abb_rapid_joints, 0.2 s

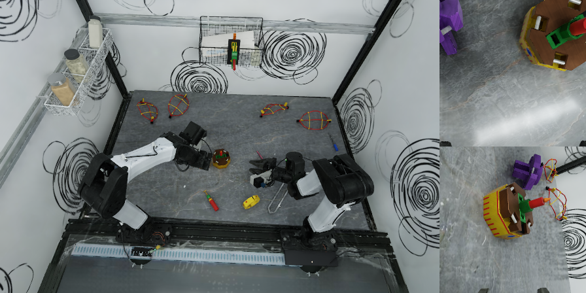R joints 16 96 15 54 -43 -84, 273 -101 76, 42 84 -34, 54 7 84, 35. L joints -34 85 55 -40 2 -19, 266 119 103, 28 -22 -93, -27 -95 15, 89. Camera -197 24 930, 55 1 -84, 4 -100 1
T_ROB_R: MoveAbsJ [15.7,96.3,14.8,54.0,-43.4,-83.8], vmax, fine, tool0;
T_ROB_R: g_MoveTo 34.5;
T_ROB_L: MoveAbsJ [-33.8,85.3,55.3,-39.7,2.0,-19.3], vmax, fine, tool0;
T_ROB_L: g_MoveTo 89.0;

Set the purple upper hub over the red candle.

T_ROB_R: MoveAbsJ [14.0,99.7,15.8,60.2,-49.7,-92.4], vmax, fine, tool0;
T_ROB_R: g_MoveTo 34.7;
T_ROB_L: MoveAbsJ [-29.6,92.3,65.5,-51.5,1.0,-19.2], vmax, fine, tool0;
T_ROB_L: g_MoveTo 89.8;
